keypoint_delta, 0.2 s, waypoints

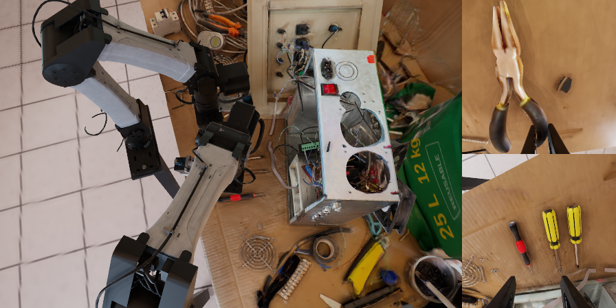R -3 712 210, 3 100 7, 12 -7 99, 47. L -59 785 390, 0 100 -1, 17 -1 -99, 14. Camera 817, 0 94 35, 100 0 0

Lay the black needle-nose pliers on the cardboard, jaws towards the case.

R500500500499500495500499504 L502511504497501518500500491
